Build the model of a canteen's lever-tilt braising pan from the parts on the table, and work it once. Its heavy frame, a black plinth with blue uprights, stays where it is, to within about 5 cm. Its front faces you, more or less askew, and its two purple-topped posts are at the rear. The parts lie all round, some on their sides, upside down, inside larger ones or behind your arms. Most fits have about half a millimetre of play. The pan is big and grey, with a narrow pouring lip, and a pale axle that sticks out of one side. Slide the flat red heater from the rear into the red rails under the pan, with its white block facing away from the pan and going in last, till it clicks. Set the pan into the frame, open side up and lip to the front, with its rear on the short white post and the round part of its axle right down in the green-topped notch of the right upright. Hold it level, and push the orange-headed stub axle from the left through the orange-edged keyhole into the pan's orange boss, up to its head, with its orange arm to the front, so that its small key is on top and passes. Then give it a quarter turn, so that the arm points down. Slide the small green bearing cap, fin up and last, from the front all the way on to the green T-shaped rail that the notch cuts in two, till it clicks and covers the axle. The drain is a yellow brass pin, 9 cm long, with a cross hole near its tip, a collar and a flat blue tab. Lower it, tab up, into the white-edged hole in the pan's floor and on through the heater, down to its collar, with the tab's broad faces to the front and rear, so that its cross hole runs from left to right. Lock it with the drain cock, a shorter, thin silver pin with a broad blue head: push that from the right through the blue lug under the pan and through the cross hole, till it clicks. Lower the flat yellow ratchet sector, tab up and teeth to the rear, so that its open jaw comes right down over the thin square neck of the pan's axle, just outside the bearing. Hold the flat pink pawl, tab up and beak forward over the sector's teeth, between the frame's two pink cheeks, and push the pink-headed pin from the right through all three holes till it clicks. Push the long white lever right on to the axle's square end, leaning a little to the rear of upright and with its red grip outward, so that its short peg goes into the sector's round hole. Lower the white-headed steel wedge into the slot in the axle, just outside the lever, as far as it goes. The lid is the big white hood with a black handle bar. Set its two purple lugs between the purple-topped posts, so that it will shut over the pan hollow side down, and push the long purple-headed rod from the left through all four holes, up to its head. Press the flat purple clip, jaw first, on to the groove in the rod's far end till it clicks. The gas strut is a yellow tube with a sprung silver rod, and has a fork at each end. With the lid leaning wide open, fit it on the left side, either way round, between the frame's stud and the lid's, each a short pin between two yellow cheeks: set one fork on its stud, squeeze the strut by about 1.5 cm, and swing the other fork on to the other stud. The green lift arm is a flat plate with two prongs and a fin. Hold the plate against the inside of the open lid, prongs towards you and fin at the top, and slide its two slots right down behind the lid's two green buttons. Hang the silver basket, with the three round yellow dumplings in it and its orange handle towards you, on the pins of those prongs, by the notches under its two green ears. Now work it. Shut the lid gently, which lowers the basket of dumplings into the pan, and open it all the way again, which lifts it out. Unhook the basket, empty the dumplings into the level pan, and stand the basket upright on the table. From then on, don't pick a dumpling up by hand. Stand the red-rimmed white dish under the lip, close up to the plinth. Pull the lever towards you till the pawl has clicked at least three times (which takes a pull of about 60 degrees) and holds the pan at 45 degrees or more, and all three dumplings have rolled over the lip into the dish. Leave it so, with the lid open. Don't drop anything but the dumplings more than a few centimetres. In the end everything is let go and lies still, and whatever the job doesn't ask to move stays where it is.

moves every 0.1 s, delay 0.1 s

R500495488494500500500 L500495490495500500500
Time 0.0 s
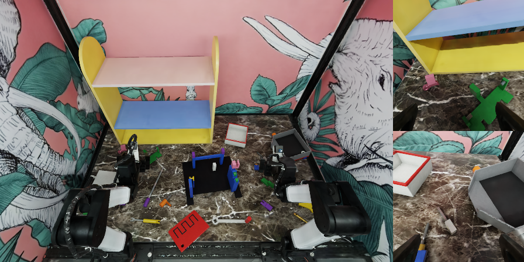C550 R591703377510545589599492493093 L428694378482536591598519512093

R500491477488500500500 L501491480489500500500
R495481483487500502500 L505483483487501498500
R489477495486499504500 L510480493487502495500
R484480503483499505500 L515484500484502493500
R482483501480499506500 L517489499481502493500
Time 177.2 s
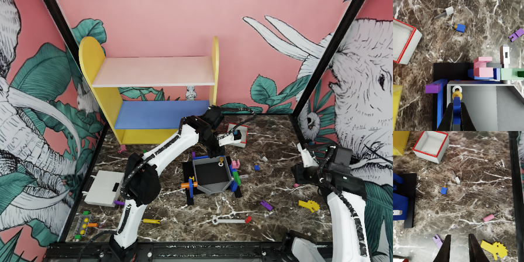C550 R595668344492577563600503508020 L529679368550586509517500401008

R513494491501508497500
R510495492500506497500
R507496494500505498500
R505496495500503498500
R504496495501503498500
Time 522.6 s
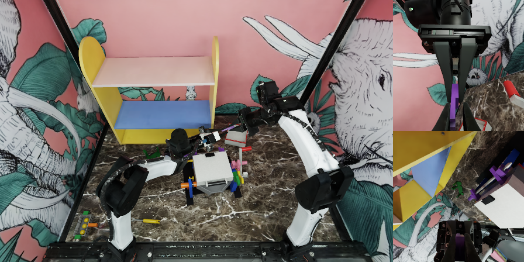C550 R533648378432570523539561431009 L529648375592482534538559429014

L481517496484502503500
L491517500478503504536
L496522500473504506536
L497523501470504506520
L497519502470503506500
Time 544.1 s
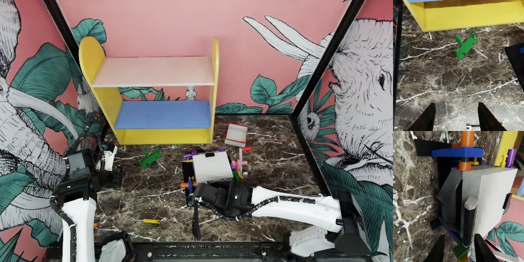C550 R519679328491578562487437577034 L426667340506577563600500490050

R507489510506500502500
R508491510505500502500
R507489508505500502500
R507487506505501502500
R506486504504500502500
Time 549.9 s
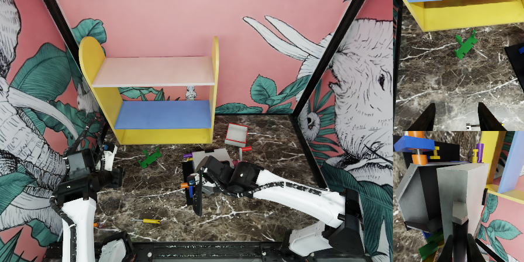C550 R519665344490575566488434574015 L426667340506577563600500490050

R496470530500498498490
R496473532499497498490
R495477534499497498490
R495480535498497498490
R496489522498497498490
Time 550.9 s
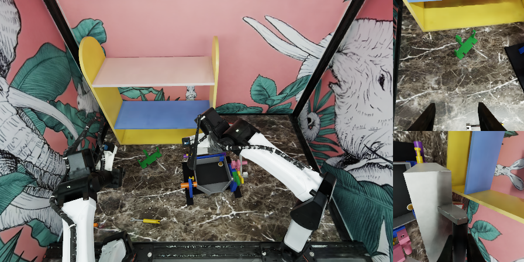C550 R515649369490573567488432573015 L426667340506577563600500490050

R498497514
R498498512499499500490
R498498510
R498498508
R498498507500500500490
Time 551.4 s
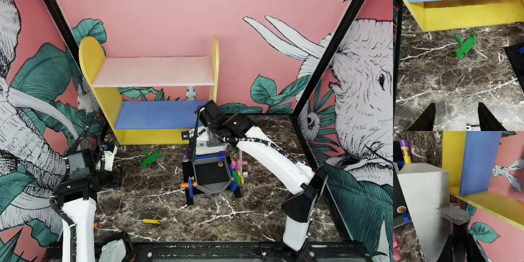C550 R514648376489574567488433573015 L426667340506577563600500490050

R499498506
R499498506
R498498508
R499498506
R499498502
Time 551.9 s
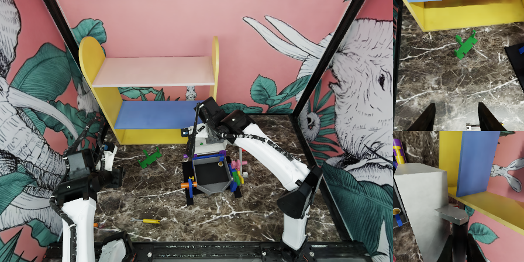C550 R513648378490574567489432573015 L426667340506577563600500490050

hold
hold
hold
hold
hold
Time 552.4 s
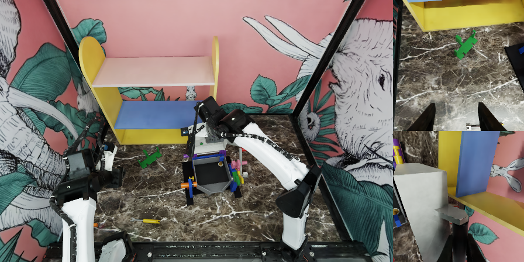C550 R513648379490574567488433573015 L426667340506577563600500490050

hold
hold
hold
hold
R500500502500500500514 L503506499497495494482
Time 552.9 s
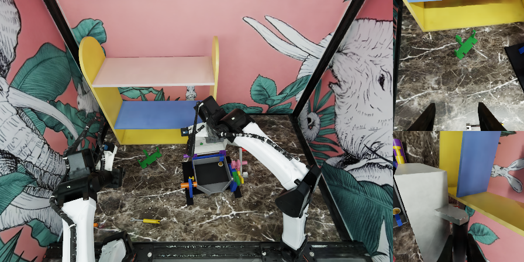C550 R513648378490574566488433573015 L426667340506577563600500490050

R500501503500500500509 L506512497493490488482
R500500502501500500507 L509519495489485483490
R499502501 L511524494486483481500
R499502498499500499500 L513527492484482480500
R499500495 L513529490483482480500
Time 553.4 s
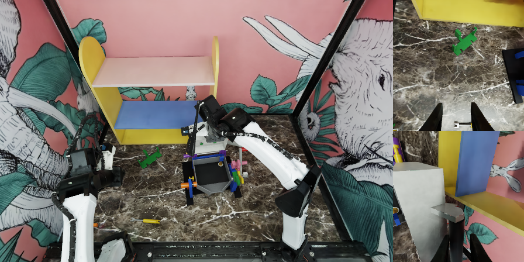C550 R514648379490574566488433573024 L428670340510581558599486504033

R500497493499500499507 L513531487481481481500
R501496491498501499507 L514533486480481481500
R503493489498501499507 L515533484479480482500
R503492486 L514532483479479483500
R503488483498503500500 L514531481479479484500
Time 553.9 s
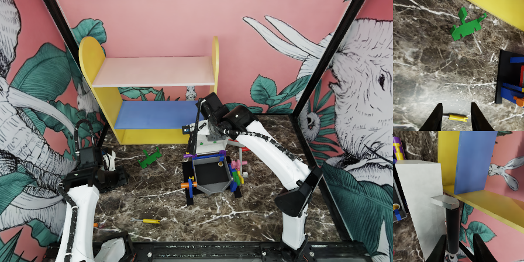C550 R515644378490574566488433573032 L431678338516588545590468529033

R504483480499504503500 L513530480478479485500
R518484487498509508500 L513529480479480486500
R533494494495513510500 L513527480479481488500
R536497496495513511500 L511523481482484490500
R543495497496514512500 L510521481483485492500
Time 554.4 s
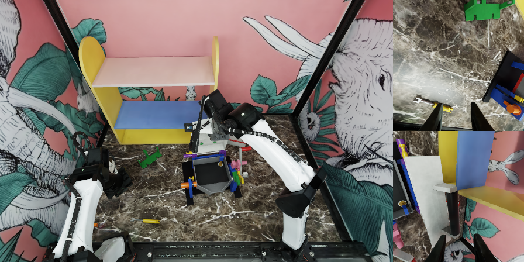C550 R519641375491576565496435576032 L435685335522592531575463555033

R541494495496514514500 L510521480482485492500
R536494495497513514500 L510521480482487493500
R536495496498514515500 L510521479481486493500
R537498495498515516500 L510521477481485494500
R533499494498514515500 L510519477482486494500
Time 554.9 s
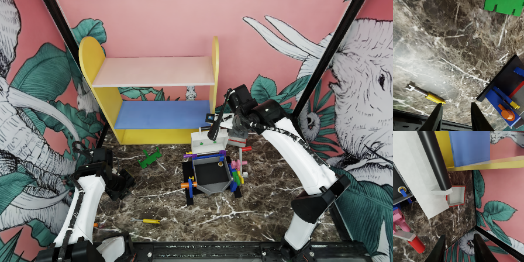C550 R538641376495579562517440578032 L437689332526594522561467572033

R534498492499515516500 L510519476481486495500
R533499490500515516500 L510519476480485495500
R529500490500513515500 L509519476480486495500
R530500489500514515500 L509519474479485496500
R531501488501515516500 L509519472478485496500
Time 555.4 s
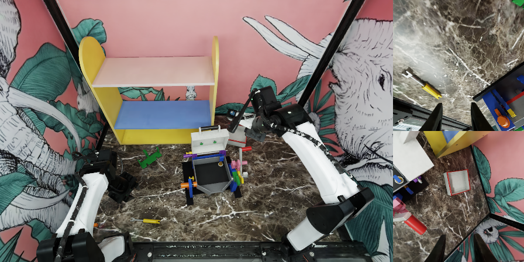C550 R554642374497580559540447574032 L440693329529595513546475585033

R526503488500513515500 L509517473480487497500
R527504485501514515500 L509516472479486497500
R526504484502515516500 L509516470478484498500
R521505485501513514500 L508514472479486498500
R523505484502514515500 L508515469477485499500
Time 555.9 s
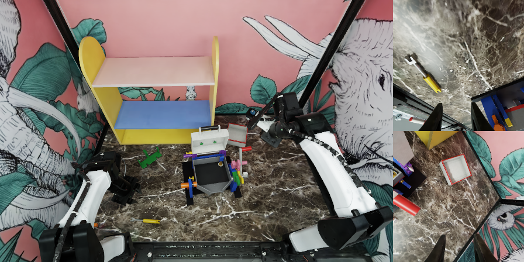C550 R569646369498581558561455565032 L442697326531595503530488594033

R523507483502515517500 L508514469476484499500
R519508484502513514500 L508513470479487500500
R519507482502514515500 L508513468478487500500
R518509481503515516500 L508514467477487501500
R514509484503513514500 L507512469479490500500
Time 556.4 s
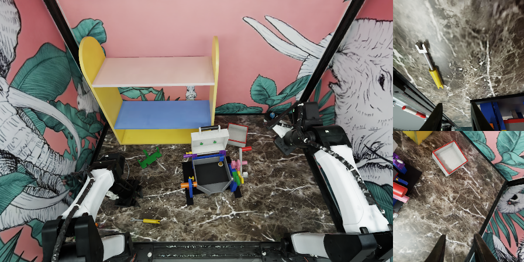C550 R580649363498581558578465552032 L444700322533594493515502599033

R516511481503514515500 L509520467481492501500
R515512481504515516500 L512526466483494501500
R511511484503512513500 L510524469485496501500
R511512482504514514500 L506515478489496501500
R511514481505515516500 L502507486492497501500
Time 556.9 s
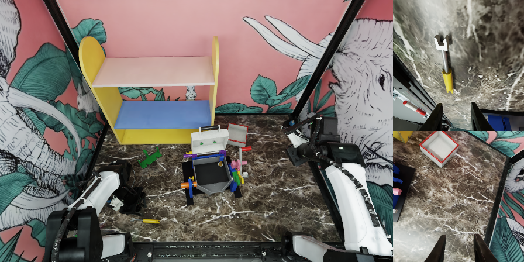C550 R589654355499581559591477534032 L447706316534592482507516598033

R514520477504517516500 L501505485493498501500
R512518479504516514500 L501505483492499500500
R506514485505512512500 L501504483492500500500
R502510491504508510500 L501504484493500500500
R501509493504507508500 L501502487494500500500
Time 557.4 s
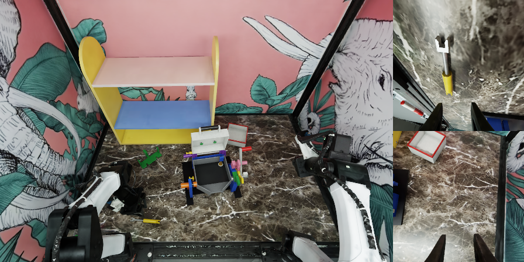C550 R596661347500580561598489514032 L447708315534592481505518598033

R499508494504506507500 L501500490496500500500
R499510493504506507500 L500499494
R500508493503505506500 L500499497
R500507495503505506500
R499507496503504506500
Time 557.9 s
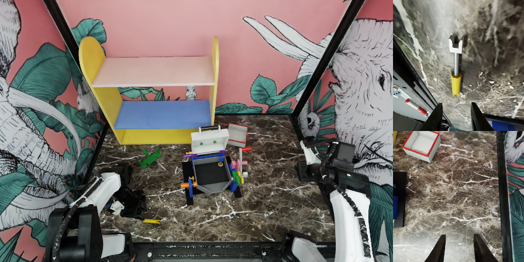C550 R598664343501579562600494506032 L448708312534591477505522597033

R499509495503504506500
R499508495503504505500
R497505497503502504500
R496503500503501503500
R496503501503500503500
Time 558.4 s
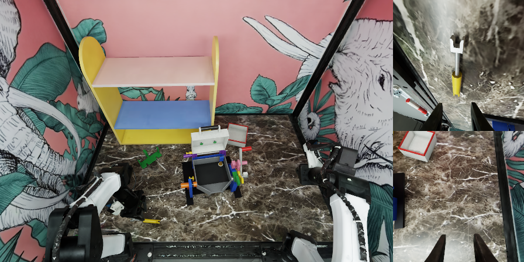C550 R599666341501578562600497501032 L448708312534591477505522597033

R496503501502500503500
R496503501502500503500
R497502500
R498501500
hold
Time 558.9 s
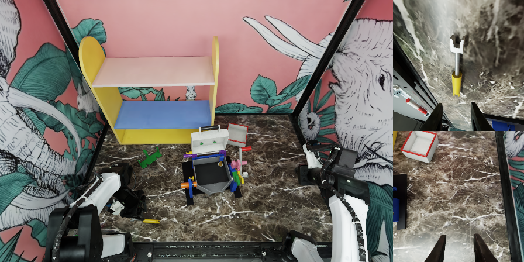C550 R599666342499577563600500501032 L448708312534591477505522597033

hold
hold
hold
hold
L499499499497500509490
L498497498495500517490
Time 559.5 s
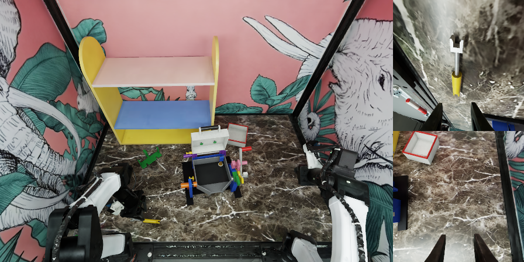C550 R598666342499577564600500501032 L448708312534591477505522597031

L499494500496500522494
L498490505498500524500
L502489509502501522500
L504489509503502519500
L503492507503501515500
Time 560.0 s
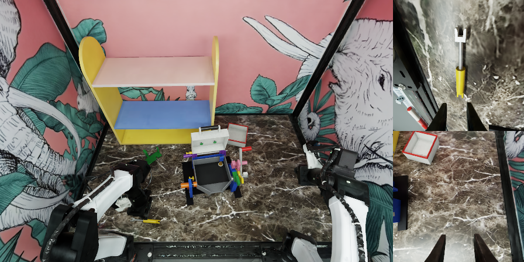C550 R598666342499577564600500501032 L451705311510596474509525596023

L499498505502499511500
L497503504501498508500
L497506503501498506500
L499508502501499505500
L499510502501500504500
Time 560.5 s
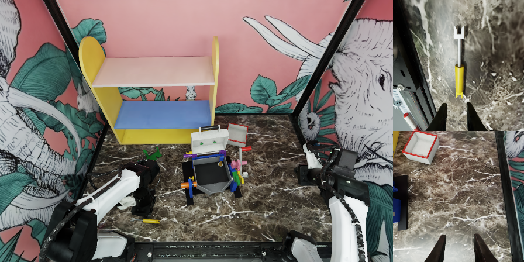C550 R598666342499577564600500501032 L452705311502597475507525597023

L499511502501500503500
L499508504501500503500
L499506505
L499504505
L499503505
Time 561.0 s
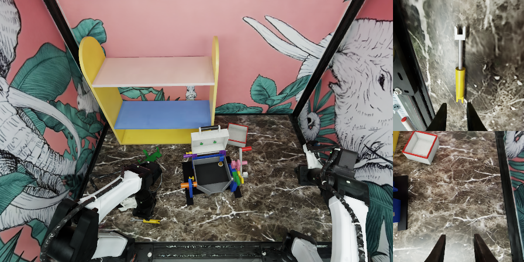C550 R598666342499577564600500501032 L452707311500597475508525596023

L499503504
L499503504
L499502503
L499501503
hold
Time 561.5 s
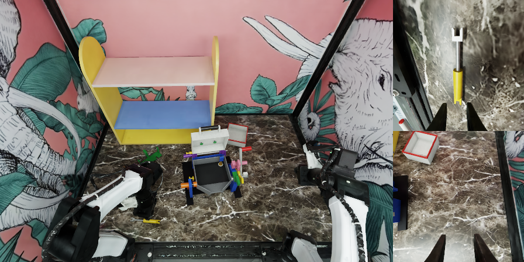C550 R599666342499577564600500501032 L452708312499597475507525597023

hold
hold
hold
L500507499496500501500
L499513498492500502500
L499516498490500502500
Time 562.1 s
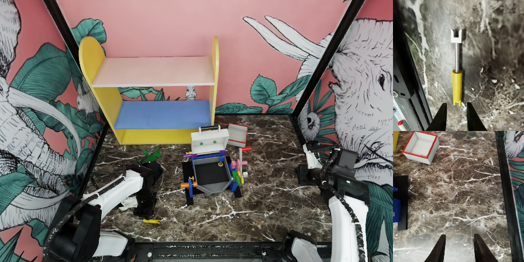C550 R599666342499577564600500501032 L452709311497596473507527596023

L500514499492500501500
L501510500496501500500
L501508500498501499500
L501507499
L500508497498501499500
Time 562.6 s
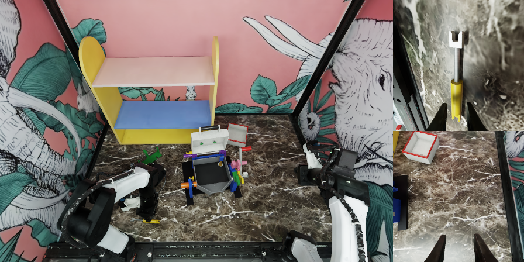C550 R598666342499577564600500501032 L452715311494594465506535594023

L500509494497501499500
L500508494497501499500
L500505495
L500502496
L500501496
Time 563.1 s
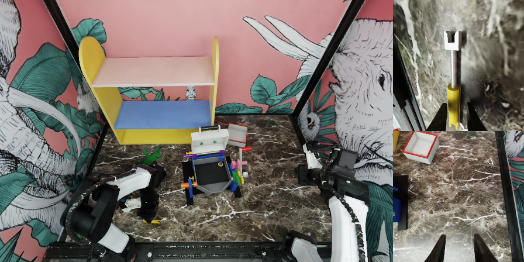C550 R598666342499577564600500501032 L452717311494593465506536593023

L500501495
L500501495
L500501496
L500500497
L500500498
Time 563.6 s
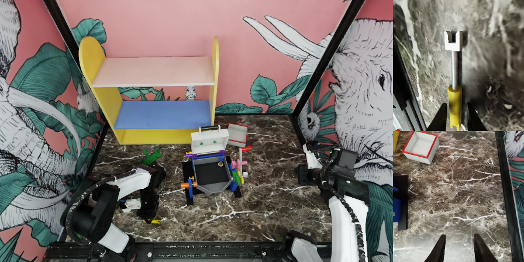C550 R598666342499577564600500501032 L451717310494593464507536593023

hold
hold
hold
hold
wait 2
L500500499499500500478
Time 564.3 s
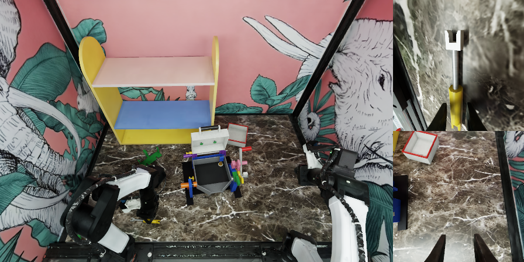C550 R599666342499577564600500501032 L452717310495593463507537593023

L500500499499500500478
L500500501500500500488
L500500501501500500488
L500500501501500500488
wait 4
L500500501501500500514
L500500502501499500512
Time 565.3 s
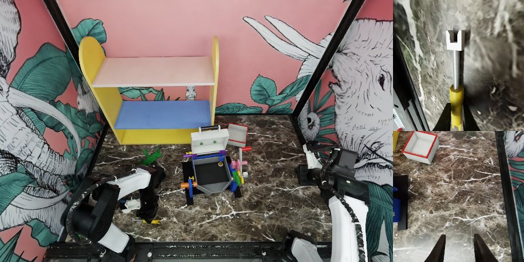C550 R599666342499577564600500501032 L451717309495593462507538592014

L500500501501499500510
hold
L500500502504500500500
L499500503507500499500
L499500503509500499500
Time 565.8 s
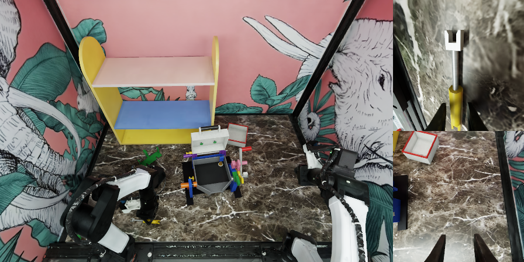C550 R599666342499577564600500501032 L451718309495593464507536593024

L498500503510500499500
L498501503510500499500
L498501503510499499500
L498500503510500499500
L498500503510500499500
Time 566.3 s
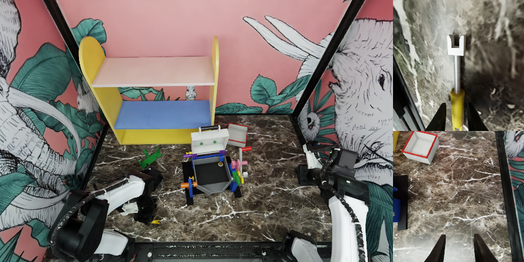C550 R599666342499577564600500501032 L451717309498597475508525596024

L499502502509500499500
L499504502507500500500
L500503503505500500500
L500502504503500500500
L501500504
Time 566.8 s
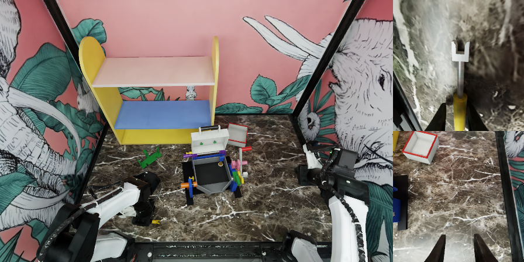C550 R599666342499577564600500501032 L450718308500598483507517598024

L501500504
L501500503
L501500503
L500500503
hold
hold
